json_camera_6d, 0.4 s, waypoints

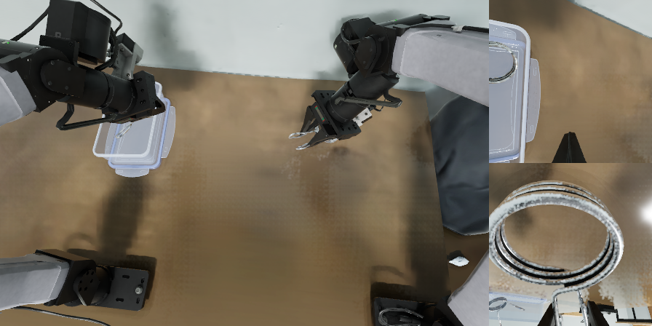R 139 -55 557, -43 48 77, 38 87 -33, 27. L -172 -114 526, 37 -2 93, 91 -19 -37, 0. Camera 565, -5 -39 -92
{"right": {"position": [0.139, -0.055, 0.557], "rotation": [0.819, -0.150, 0.553, 0.379, 0.866, -0.326], "gripper": 0.027}, "left": {"position": [-0.172, -0.114, 0.526], "rotation": [-0.184, -0.981, 0.056, 0.909, -0.192, -0.369], "gripper": 0.000}}

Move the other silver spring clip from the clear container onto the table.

{"right": {"position": [0.135, -0.061, 0.552], "rotation": [0.806, -0.155, 0.571, 0.386, 0.870, -0.308], "gripper": 0.000}, "left": {"position": [-0.198, -0.130, 0.515], "rotation": [0.125, -0.990, -0.070, 0.949, 0.140, -0.283], "gripper": 0.030}}
